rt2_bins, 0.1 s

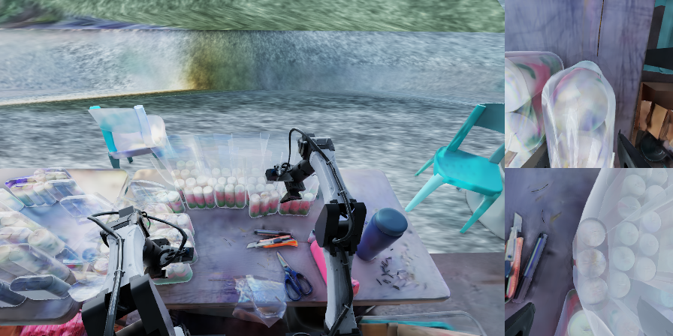R 470 -89 158, 4 54 -84, 96 21 18, 92. L 219 278 102, 4 -18 -98, -100 -5 -3, 53. Camera -59 35 844, 68 -3 -73, -3 -100 2

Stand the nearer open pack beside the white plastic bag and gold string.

0 128 128 127 128 128 128 0 128 128 128 128 128 128 102
